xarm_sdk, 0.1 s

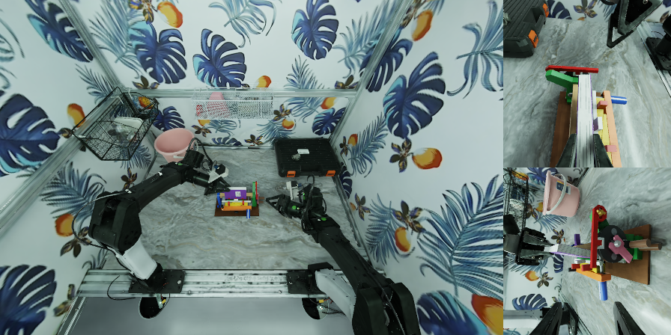R 272 -148 164, 47 79 -39, 6 -47 -88, 50. L 337 46 175, -5 -86 -51, -99 -1 11, 16. Camera -56 -61 808, 63 0 -78, 0 -100 0
right.set_servo_cartesian([272.1, -148.0, 163.7, -114.0, -15.8, -23.7])
right.set_gripper_position(457)
left.set_servo_cartesian([336.7, 46.4, 174.6, 168.4, -58.5, -79.6])
left.set_gripper_position(147)

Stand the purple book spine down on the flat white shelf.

right.set_servo_cartesian([271.8, -147.9, 163.5, -113.9, -15.8, -23.7])
right.set_gripper_position(461)
left.set_servo_cartesian([335.8, 44.5, 170.0, 173.0, -59.4, -84.1])
left.set_gripper_position(0)
